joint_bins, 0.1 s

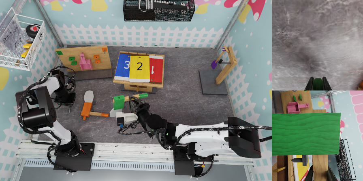R joints 78 69 29 40 44 -79, 187 15 255, 83 56 -3, 12 -13 98, 18. L joints 17 95 54 -49 -1 18, 249 382 28, -3 1 -100, -1 -100 -1, 14. Camera -139 -19 922, 48 2 -87, 4 -100 0

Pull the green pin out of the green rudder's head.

128 128 128 128 128 128 0 128 128 128 128 128 128 0
